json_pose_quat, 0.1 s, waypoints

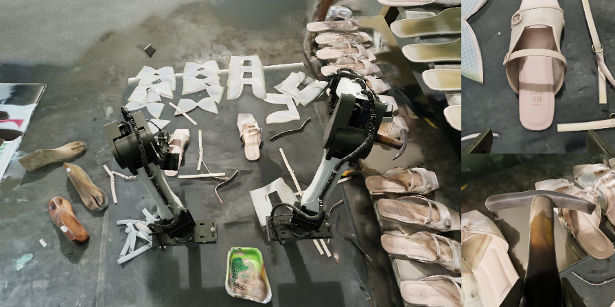R 269 -438 324, -36 -74 -57, -90 43 1, 34. L 313 285 110, 48 -9 -87, -17 -99 1, 84. Camera -176 44 1056, 47 -2 -88, -4 -100 0
{"right": {"position": [0.269, -0.438, 0.324], "rotation": [0.392, 0.473, -0.751, 0.243], "gripper": 0.034}, "left": {"position": [0.313, 0.285, 0.110], "rotation": [0.027, 0.964, -0.082, 0.251], "gripper": 0.084}}

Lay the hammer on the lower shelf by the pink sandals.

{"right": {"position": [0.269, -0.438, 0.314], "gripper": 0.000}, "left": {"position": [0.313, 0.285, 0.100], "rotation": [0.023, 0.965, -0.081, 0.250]}}
